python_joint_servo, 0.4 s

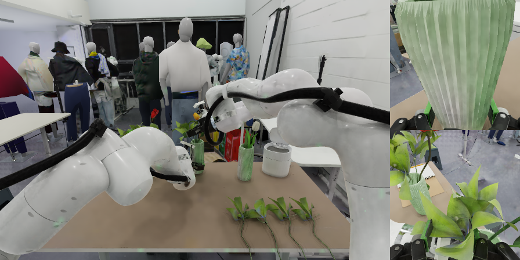R joints 40 19 -13 -97 84 149 -94, 686 15 241, 44 76 -47, 87 -50 0, 56. L joints -64 51 42 -87 -153 154 128, 743 -30 47, 75 -57 -35, -61 -80 0, 73. Camera -304 -32 606, 94 1 -33, 1 -100 -1
right.servo_j([0.694, 0.340, -0.225, -1.700, 1.466, 2.604, -1.636])
right.gripper.move(0.056)
left.servo_j([-1.115, 0.894, 0.725, -1.518, -2.669, 2.680, 2.234])
left.gripper.move(0.073)

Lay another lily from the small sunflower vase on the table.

right.servo_j([0.702, 0.313, -0.228, -1.681, 1.388, 2.601, -1.549])
right.gripper.move(0.016)
left.gripper.move(0.033)
